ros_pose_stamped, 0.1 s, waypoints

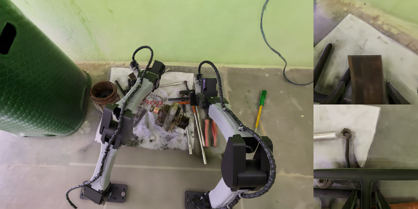R 487 -171 31, 51 10 -85, 18 -98 -1, 29. L 554 157 29, 42 59 -69, 70 -70 -17, 62. Camera 148 2 756, 35 4 -93, 8 -100 -1
right_pose: {position: {x: 0.4872, y: -0.1708, z: 0.0306}, orientation: {x: -0.958, y: -0.084, z: -0.271, w: 0.027}}
right_gripper: {position: 0.0291}
left_pose: {position: {x: 0.5535, y: 0.1568, z: 0.0292}, orientation: {x: -0.862, y: -0.323, z: -0.325, w: 0.219}}
left_gripper: {position: 0.0618}

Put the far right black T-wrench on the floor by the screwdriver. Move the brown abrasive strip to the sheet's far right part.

right_pose: {position: {x: 0.4868, y: -0.1704, z: 0.0301}, orientation: {x: -0.959, y: -0.086, z: -0.269, w: 0.029}}
right_gripper: {position: 0.0281}
left_pose: {position: {x: 0.5576, y: 0.1581, z: 0.0298}, orientation: {x: -0.862, y: -0.328, z: -0.325, w: 0.209}}
left_gripper: {position: 0.0617}
